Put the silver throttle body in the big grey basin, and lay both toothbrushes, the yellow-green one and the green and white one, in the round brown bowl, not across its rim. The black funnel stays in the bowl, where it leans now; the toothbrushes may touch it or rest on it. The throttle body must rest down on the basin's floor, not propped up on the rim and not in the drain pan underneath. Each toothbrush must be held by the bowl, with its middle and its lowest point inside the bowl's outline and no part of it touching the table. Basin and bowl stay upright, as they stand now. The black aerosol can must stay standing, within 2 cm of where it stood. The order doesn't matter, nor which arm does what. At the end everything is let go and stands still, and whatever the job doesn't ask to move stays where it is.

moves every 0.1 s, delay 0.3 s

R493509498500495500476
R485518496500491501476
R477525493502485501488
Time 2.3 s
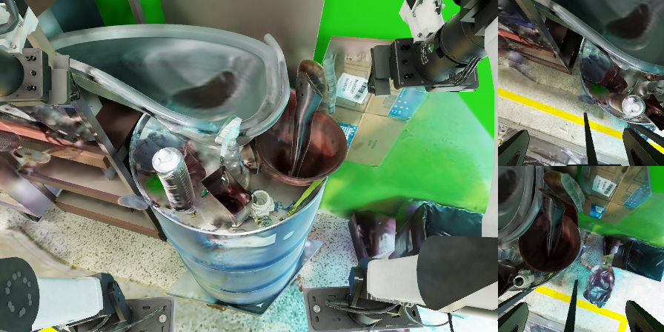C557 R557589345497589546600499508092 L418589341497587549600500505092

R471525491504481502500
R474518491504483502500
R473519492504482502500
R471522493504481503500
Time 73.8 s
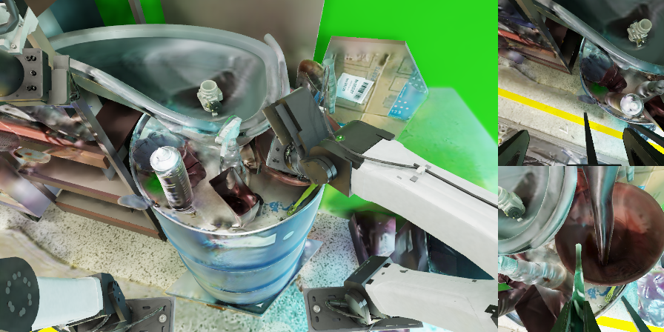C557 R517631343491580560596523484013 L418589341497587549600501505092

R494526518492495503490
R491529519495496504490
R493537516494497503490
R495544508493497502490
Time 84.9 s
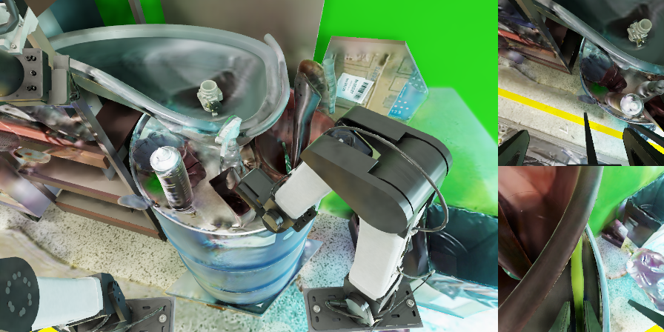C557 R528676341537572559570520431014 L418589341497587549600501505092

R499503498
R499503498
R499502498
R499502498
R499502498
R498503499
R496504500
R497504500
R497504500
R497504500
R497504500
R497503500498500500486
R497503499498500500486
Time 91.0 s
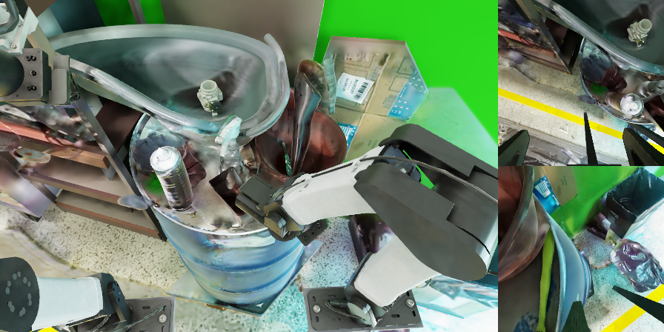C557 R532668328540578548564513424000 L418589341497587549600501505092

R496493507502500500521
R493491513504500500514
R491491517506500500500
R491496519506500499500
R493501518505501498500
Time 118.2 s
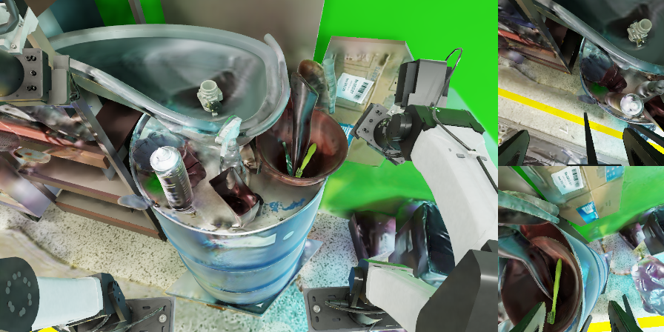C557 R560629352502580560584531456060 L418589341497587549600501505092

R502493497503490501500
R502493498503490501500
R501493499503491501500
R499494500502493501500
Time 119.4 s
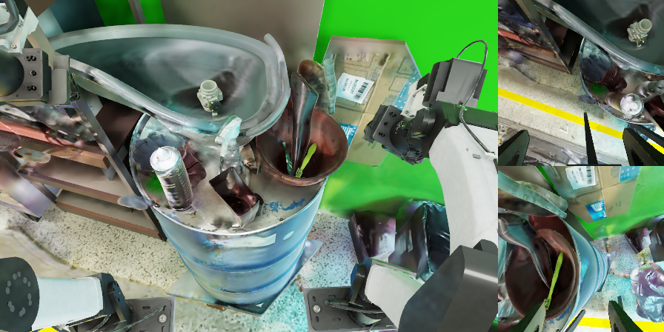C557 R562626350493579561589532469060 L418589341497587549600501505092

hold
R500502500
R501502500
R501502500
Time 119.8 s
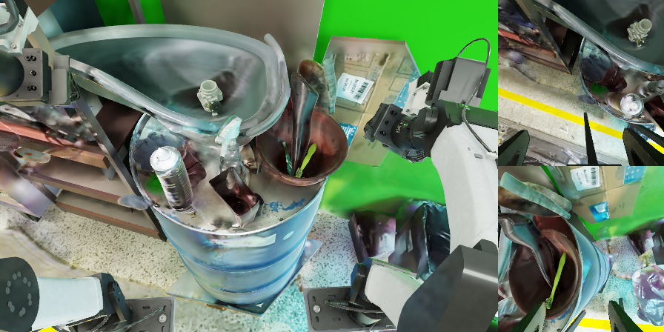C557 R562625350491578562590533472060 L418589341497587549600501505092

hold
hold
hold
hold
hold
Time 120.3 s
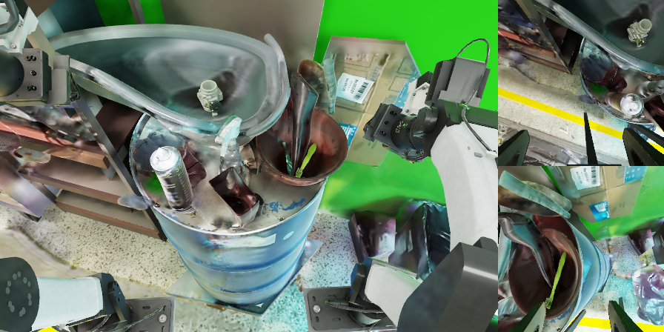C557 R562626350490578561590533472060 L418589341497587549600501505092

hold
hold
hold
hold
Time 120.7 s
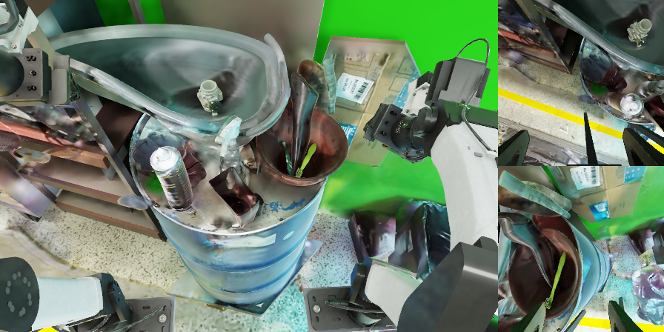C557 R562626350490578561590533471060 L418589341497587549600501505092

hold
hold
hold
hold
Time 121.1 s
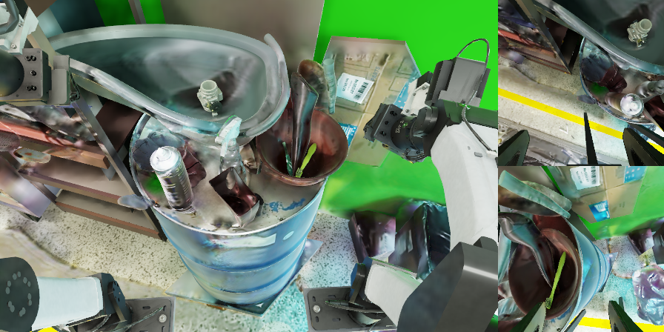C557 R562626350490578561590533471060 L418589341497587549600501505092

hold
hold
hold
hold
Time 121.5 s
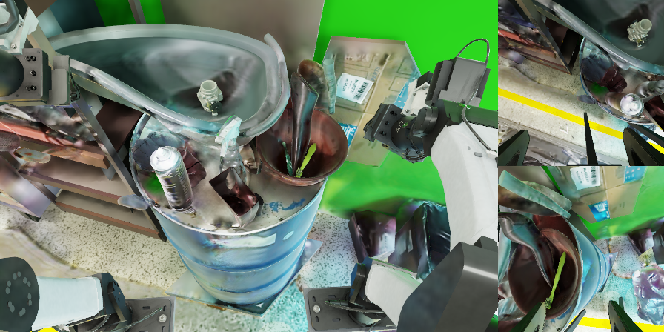C557 R562626350490578561590533471060 L418589341497587549600501505092

done
